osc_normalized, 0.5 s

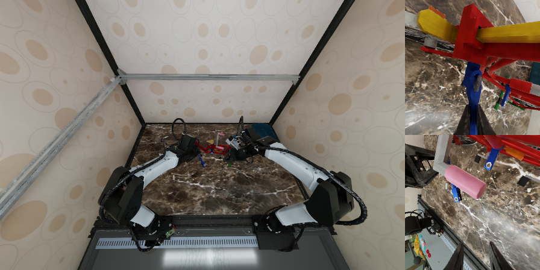R 279 -80 182, 6 66 -75, 31 -72 -62, 31. L 360 90 129, 54 -34 -77, 33 -76 56, 9. Camera -55 63 793, 65 -1 -76, -1 -100 1

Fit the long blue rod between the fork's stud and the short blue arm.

[0.000, 0.000, 0.000, 0.000, 0.000, 0.000, 0.32, 0.042, -0.047, -0.007, -0.021, -0.104, 0.446, 1.00]
